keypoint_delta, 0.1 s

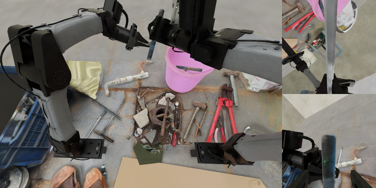R 53 262 413, -42 33 84, 84 49 23, 71. L 16 341 434, 92 38 -9, 33 -65 68, 9. Camera 863, -4 88 47, 100 4 0

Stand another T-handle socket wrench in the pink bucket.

R498500512494493497500499502 L499494499497505495504494508
